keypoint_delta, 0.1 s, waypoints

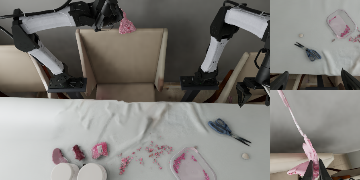R -69 516 701, 42 41 81, 79 -60 -10, 9. L 435 530 230, 1 87 -50, -100 1 0, 92. Camera 842, 0 88 47, 100 0 0

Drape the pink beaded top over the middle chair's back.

R499499501509495497494507499 L500500500500499500500500500
